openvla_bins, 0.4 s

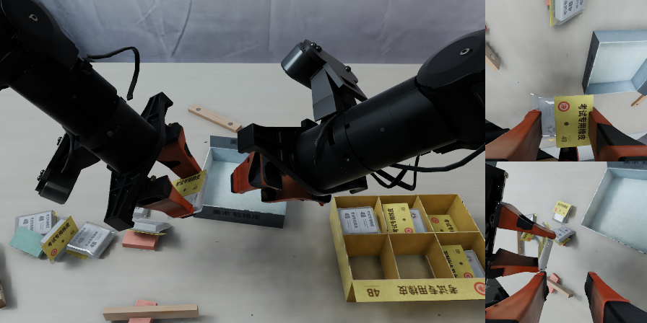R 16 24 444, -67 33 66, 74 26 62, 39. L -63 33 474, 56 57 60, 12 -78 62, 42. Camera 476, -1 -71 -71

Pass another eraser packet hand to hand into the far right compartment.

120 124 125 115 126 148 102 139 125 121 129 132 127 0
